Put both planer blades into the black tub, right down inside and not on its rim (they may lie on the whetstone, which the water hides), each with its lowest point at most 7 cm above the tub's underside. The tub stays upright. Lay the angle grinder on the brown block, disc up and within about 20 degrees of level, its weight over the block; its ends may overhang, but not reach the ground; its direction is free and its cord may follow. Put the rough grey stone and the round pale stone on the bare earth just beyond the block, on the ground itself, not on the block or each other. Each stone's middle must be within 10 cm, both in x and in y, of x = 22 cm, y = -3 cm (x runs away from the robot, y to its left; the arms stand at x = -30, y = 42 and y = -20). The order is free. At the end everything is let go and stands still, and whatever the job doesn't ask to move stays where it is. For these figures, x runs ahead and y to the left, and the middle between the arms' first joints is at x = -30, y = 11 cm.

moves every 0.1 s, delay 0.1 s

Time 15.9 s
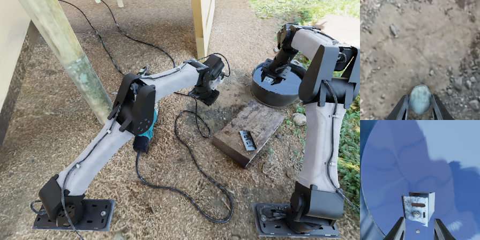C552 R597633404503597525584511447037 L530646388527590533573503431033

R508523534511500497490 L513496509503503493490
R508523534511500497490 L513497508503503494490
R508523533511500497490 L512501507502503494490
R508523533511500497490 L512503507502503494490
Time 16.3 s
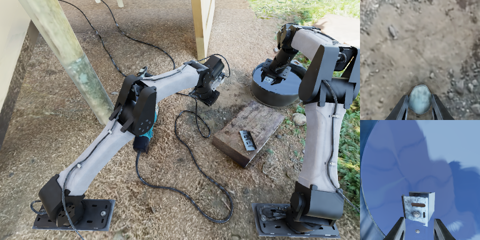C552 R597633404503597525584511447037 L530646388528590534573503431033

R508523533511500497490 L512505507502503494490
R508523533511500497490 L511505507502503495490
R508523533511500497490 L510505506501503495490
R508523533511500497490 L509505505501503495490
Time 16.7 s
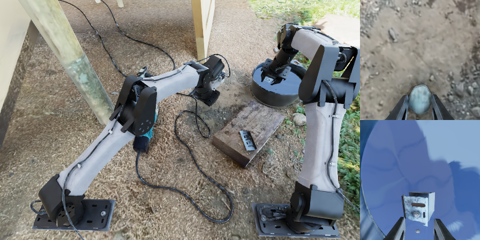C552 R597633404503597525584511447037 L531646389529589535573503431033

R508523533511500497490 L508505504501503496490
R508523533511500497490 L508505504500503496490
R508523533511500497490 L508505503500503496490
R508523533511500497490 L507505503500503496490
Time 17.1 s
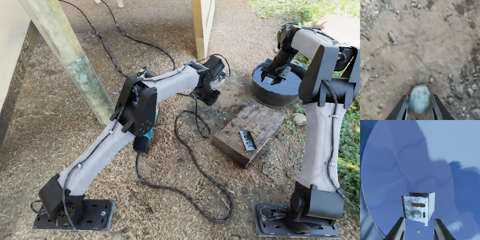C552 R597633404503597525584511447037 L532646390531589535572503431033

R508523533511500497490 L504505501
R507523533511500497490 L503505500
R508523533511500497490 L501505499
R508523533511500497490 L500505498
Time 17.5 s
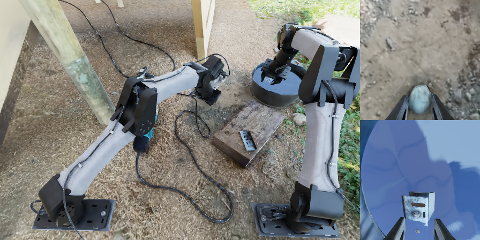C552 R597633404503597525584511447037 L534646391534587535571501429033

R508523533511500497490 L499505498
R508523533511500497490 L497504497
R508523533511500497490 L497504497
R508523533511500497490 L496504497
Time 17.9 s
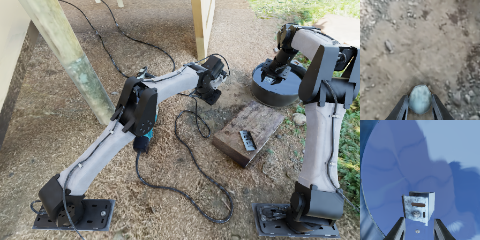C552 R597633404503597525584511448037 L534647391535587535570500429033

R508523533511500497490 L496504496498499503490
R508523533511500497490 L496504497498499502490
R500500500500500500490 L500500500500500500490
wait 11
R502500506502500499490 L500501500
R504499511 L500502500
R506499518505500499490 L500503500
R509498526507500498490 L500505500
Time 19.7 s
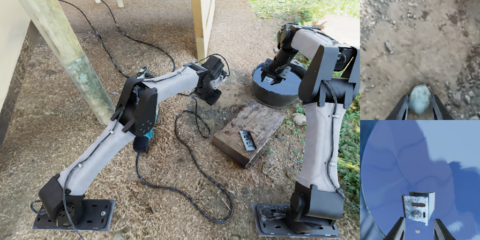C552 R597633404503597524584511447037 L535647391536586536570500429033

R510501531510500497490 L500505500
R512503534511500497490 L500506500
R512504532511500497490 L500506500
R513507532511500496490 L499506500
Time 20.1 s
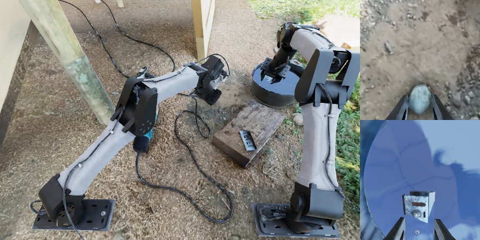C552 R597633406502597525585511448037 L535647391536586536570500429033

R513509530511500496490 L499506500
R514512530511501496490 L499506499
R514512530511501496490 L499506499
R514514531511501496490 L499506499
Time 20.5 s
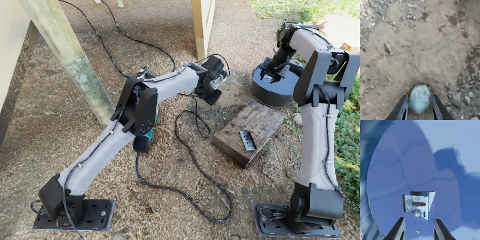C552 R597633407502597525585512448037 L535647391536586536570500429033

R514517532511501496490 L498506499
R515519533511501496490 L498506499
R515519532510501496490 L498506499
R515519531510501496490 L498506499
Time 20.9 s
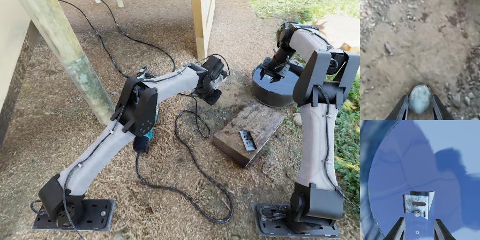C552 R597633409501596526585513448037 L535647391536586536570500429033

R515515526509501495490 L498506499
R514497515506501495490 L498506499
R514493508504502494490 L498506499
R514493508504502495490 L498506499
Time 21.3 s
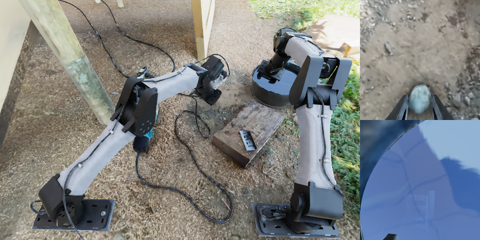C552 R597640414500595531585516450037 L535647391536586536570500429033

R513493507503502495490 L498506499
R512493506503502496490 L498506499
R510493504502502497490 L498506499
R507494502502501498490 L498506499
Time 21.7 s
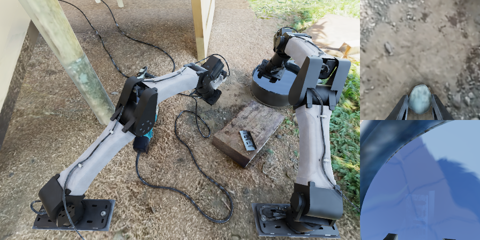C552 R599640415503594533585515450037 L535647391536586536570500429033

R506495501 L498506499
R503496500 L498506499
R502496499 L498506499
R500497498 L498506499
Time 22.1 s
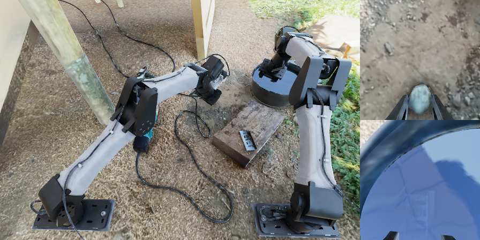C552 R601639416505594535585514449037 L535647391536586536570500429033

R500497497 L498506499
R499497497 L498506499
R499498497 L498506499
R499497497 L498506499
R499497497 L498506499
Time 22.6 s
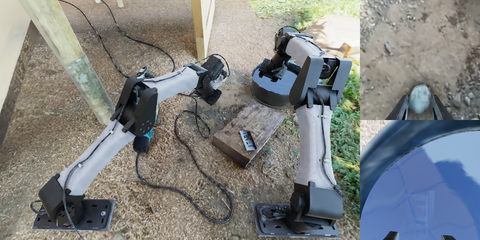C552 R601639417506593535585514449037 L535647391536586536570500429033

R499497497 L498506499
R499497498 L498506499
R499497498 L498506499
R499497498499500500514 L499502499
R499497498499500500512 L500498500
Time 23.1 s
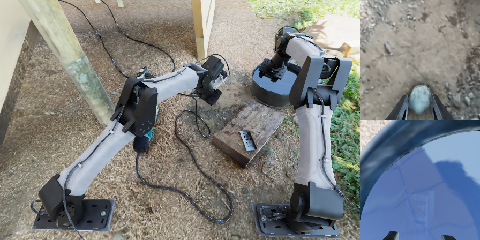C552 R601639417505593535585514449037 L535647391536586536570500429033

R500497498499500500511 L500498500499500501524
R501500498 L500498500499500501524
R501499498 L500497500500500501519
R500500500500500500500 L500500500500500500500
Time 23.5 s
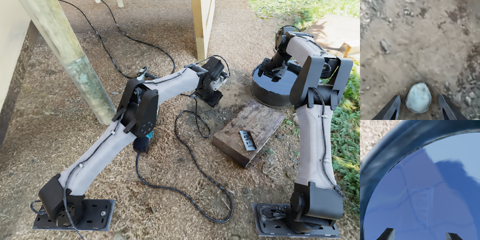C552 R601638417505593535585515450048 L535648391536587534570500429055

R500500500 L500500500
hold
hold
hold
hold
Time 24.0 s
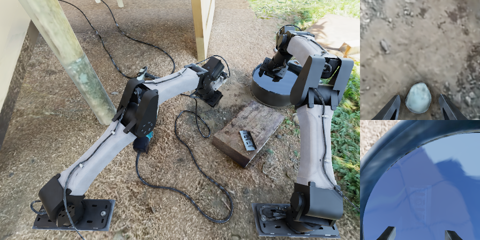C552 R601637416505594535585514449048 L535648391536587534570500428055

hold
R499501501
hold
hold
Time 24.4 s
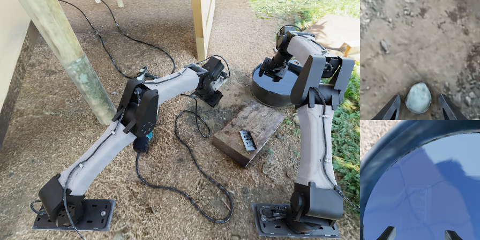C552 R601637416505593535585514449048 L535648391536587534570500428055

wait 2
R497488494 L495486496
R496475487 L490472492
R491461474 L479456485500499500500
R487450468 L470440479500497500500
R484451467501498499520 L467432480502496498500
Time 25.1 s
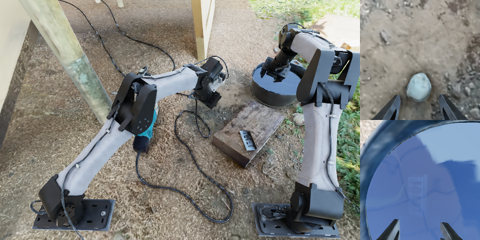C552 R601633409505595532585513449048 L531647387533589532569500428055

R479455476504496499520 L471427487505494495500
R477466488505494500511 L482428497507494492500
R473475488505492500500 L485427499509494490500
R470479487505490500500 L483429498510494491500
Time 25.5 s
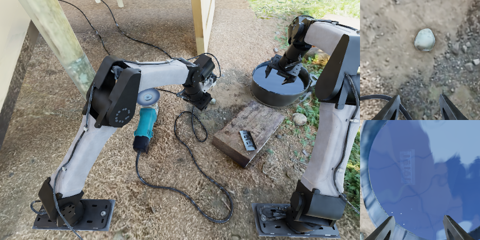C552 R600623397506596529585511448067 L519640378527592527572499430055

R471481491505491500500 L486437498509494491500
R470477495508490500500 L486434500511494491500
R466477496509488500500 L482433499511493491500
R467481498508489500500 L484439500511494491500
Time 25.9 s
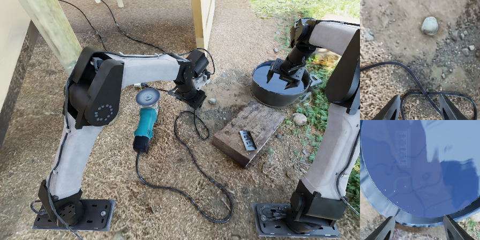C552 R597621386504597525587508452068 L511634373526593527574499433055

R465482498509488500500 L482437500512494491500
R465484497509488501500 L480437499512493491500
R468487498508490501500 L484443500511494492500
R467485498509489501500 L482441499511494492500
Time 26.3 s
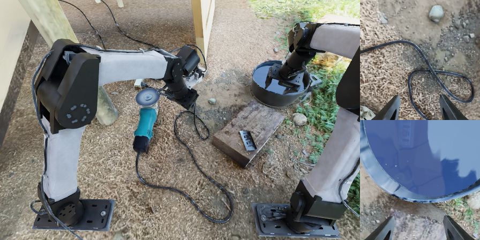C552 R592620378503597523591507458068 L503627368525593528577499436055

R465486497510488501500 L478440496511494492500
R467487499509489502500 L480447495509494493500
R466486498509489502500 L477445493509494494500
R465486496509489502500 L474446491509493494500
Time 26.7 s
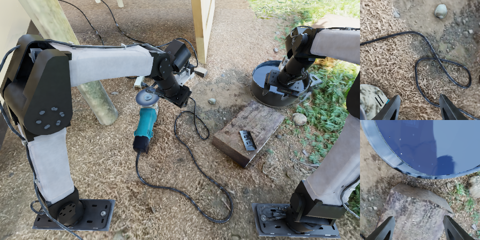C552 R587620370503597523593506464068 L497620365525592531579499439055

R467489497508490502500 L476454490508494495500
R466488496508489502500 L472452489508494495500
R466488494508488503500 L471450489508493495500
R468490496508490503500 L474455490507494496500
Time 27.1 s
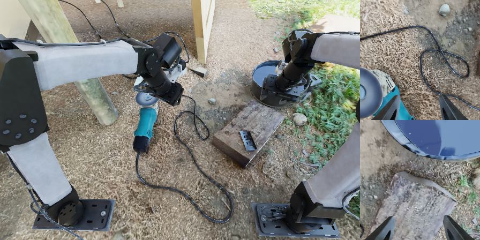C552 R583620363502597523595505470068 L490614361525591533582499442055

R466489494508489503500 L472453488507494496500
R465489493508489503500 L470454485507494496500
R467490496507490503500 L473460486507494497500
R467490494507489503500 L470457485507494497500
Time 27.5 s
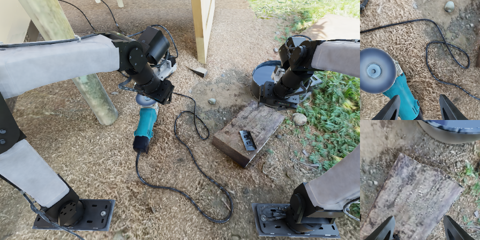C552 R578620355500597522597505476068 L482607357523591534584499446055

R466491490506489503500 L468457484507494496500
R469493492505490503500 L472462486507494497500
R467491490506489503500 L469460484507494497500
R467492487505489503500 L469460482506494497500
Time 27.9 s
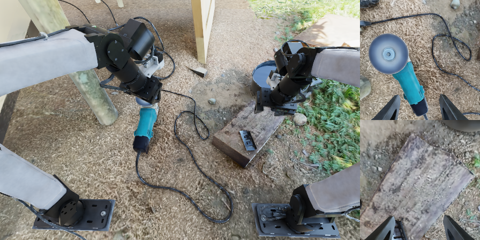C552 R573619349499597523598505483068 L474601353522591535586499449055

R470494488504490503500 L472465484506494497500
R469493487504490503500 L468463482506494497500
R469494483503490503500 L467463479506494497500
R471495485503491503500 L471467482506495497500
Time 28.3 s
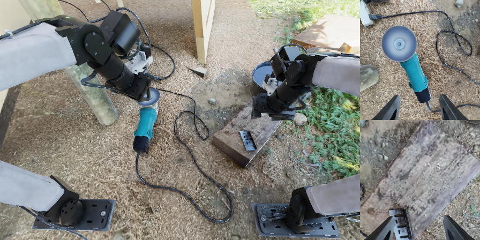C552 R568619342498597523599505490068 L466595349520591536588499453055

R470494483503491503500 L469465480506496498500
R470495480502491503500 L468465478506496498500
R472496483501492503500 L473469481506497498500
R475495484501493503500 L471465479507497497500
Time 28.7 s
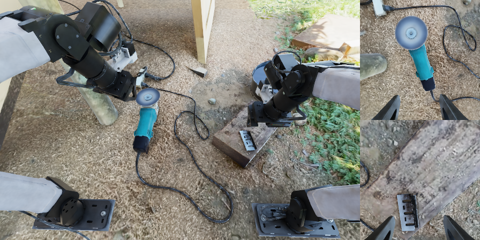C552 R562619335495597523600505499068 L457590344517592537591500459055

R476495486501494503500 L470462478507497497500
R478496488501495503500 L475465481507498497500
R482496493501497503500 L474461480508498497500
R486496499502498502500 L474458478508499496500
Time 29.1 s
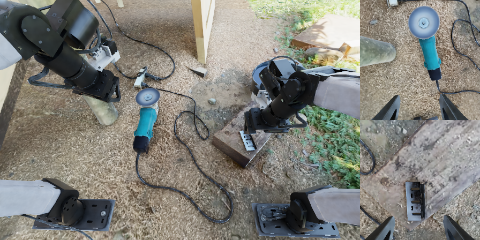C552 R559619330494597522600505504068 L448586339513592536593501464055

R487496501502499502500 L477460481509499496500
R487495502502498503500 L479461480509500496500
R487495503502498503500 L483464480509501496500
R487495503502498503500 L483466481508501496500
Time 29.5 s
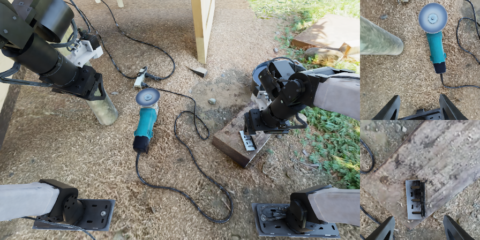C552 R559619329495597522600505504068 L440581336511592537595501468055

R488495503502498503500 L486467482509501496500
R491495504502499503500 L492471485509502496500
R493495505502500503500 L495473486509502496500
R495495504 L495473487510502496500
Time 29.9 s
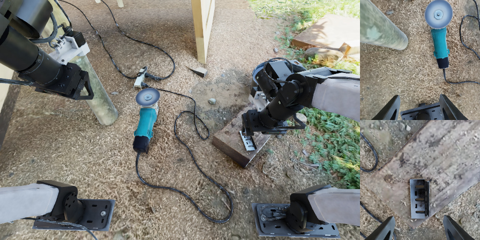C552 R557619328494597522600505505068 L435578333511593536595501470055

R496495504 L495472488510502497500
R497496504 L495472488511502497500
R497496504 L496472489511502497500
R497497503 L495473489511501496500
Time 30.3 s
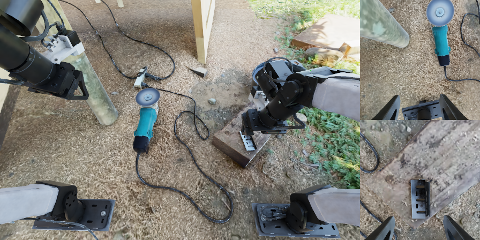C552 R557619329493597522600506505068 L433576331510593535596501470055

R498498502 L496474489511501496500
L499475491511502496500
L501476491511503497500
L503477493511503497500
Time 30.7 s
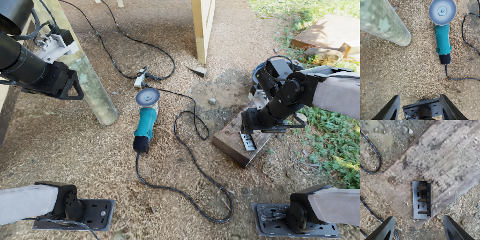C552 R556618329492597523600507505068 L431575330510593535596500471055

L502477493511502497500
L502477494511502497500
L502477494511502497500
L502480494510502497500
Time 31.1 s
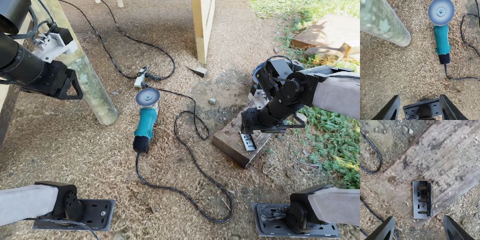C552 R556618329492597523600507505068 L431573330511592537596500470055

L501487496507501498500
L501495499503500499500
L501500502
L501501503
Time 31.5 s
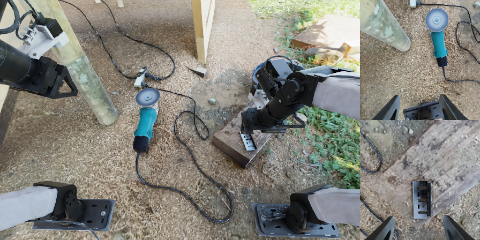C552 R556618329492597523600507505068 L431569328514589544595500469055

L501501503
L501501503
L501501503
L500500502
hold
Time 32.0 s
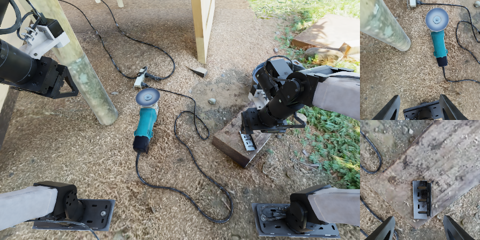C552 R556618329492597523600507505068 L431569328514589543595500469055

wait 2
R500509500495500498500
R500519500491499496500
R501527499486499495500
R502531496485499495500
R503526496487499495500
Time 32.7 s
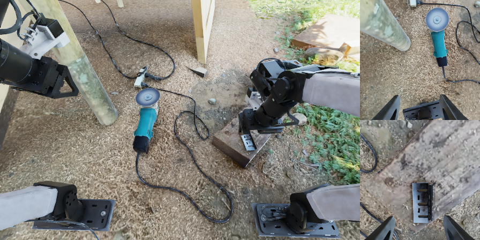C552 R555623330494599515600505505068 L431570328514589543595500470055

R503519496490499496500
R503516497491499496500
R503514496492499496500
R503515495491499496500
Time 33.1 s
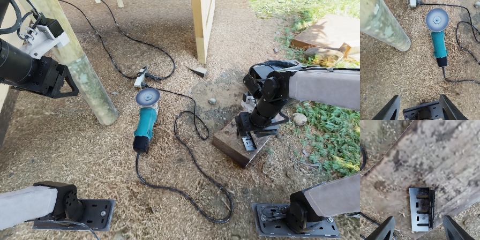C552 R555628330497600507600503505068 L431569328514589543595500470055

R504512494493499497500
R504512494494499497500
R504512494495499498500
R504515494494499497500
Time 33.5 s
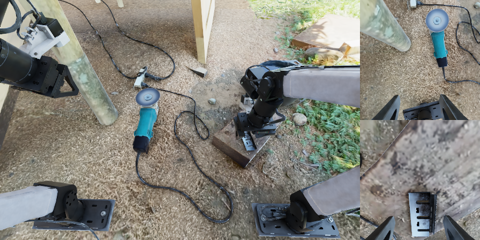C552 R555630331498600504600502505068 L431569328514589543595500470055

R504515493494499497500
R504512492494499497500
R504509492495499498500
R504508492495498498500
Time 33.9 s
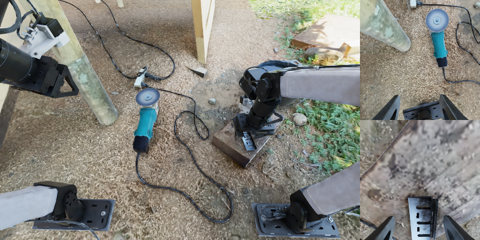C552 R555631331498600503600502505068 L431569328514589543595500470055

R505509492495498498500
R505509491495499498500
R504508492496499498500
R504506493497499498500
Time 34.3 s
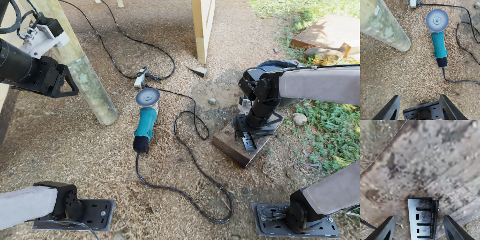C552 R555632331498600502600501506068 L431569328514589543595500470055

R504504493497500498500
R503504493497500499500
R503503493
R503503494
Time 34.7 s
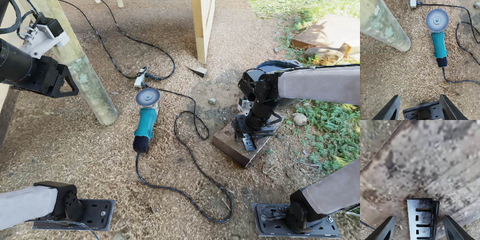C552 R555633331499600501600501506068 L431569328514589543595500470055

R502503494
R502502494
R501502494
R502502494
R502502494
R502502494
R502502494
R502502494
R502502494
R501502494498500499460
R502502494498500499460
R501502495498500500465
R501502496498500500479
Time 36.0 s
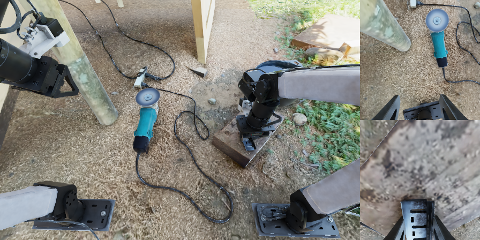C552 R556633330500600501600500506036 L431569328514589543595500470055

R501501496498500500479
R500501496498500500480
R500501495
R500501495
R500485496
R501468496
R504446502500504500490
R505425515506507501490
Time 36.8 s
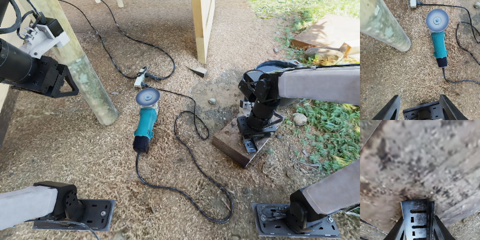C552 R557631328501600496600499507036 L431569328514589543595500470055

R510429531510509502490
R517443534510511502490
R517466524506509501490
R517479526505508501490
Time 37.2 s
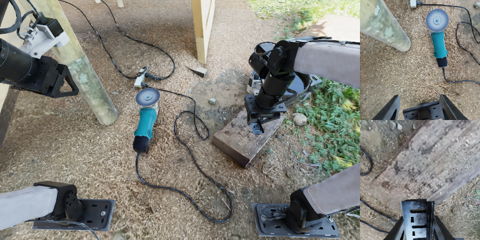C552 R559614336499600503600501499036 L431569328514589543595500470055

R517486534505507501490
R520487545507508501490
R522485551510508501490
R521485553511508501490
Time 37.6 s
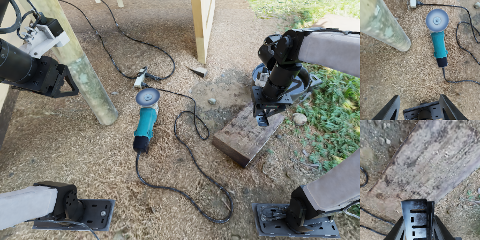C552 R565614343500600502600500491036 L431569328514589543595500470055

R522485555512508501490
R522485558513508501490
R522485559514508501490
R523484559515508501490
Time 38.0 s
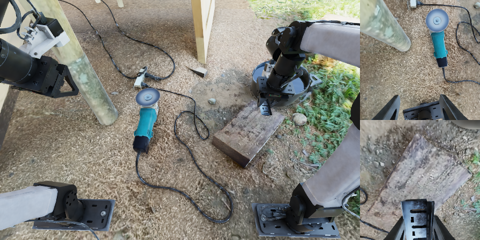C552 R572614354500600504598501482036 L431569328514589543595500470055

R523484560515508501490
R523484560515508501490
R523484561514508501490
R523484559514508501490
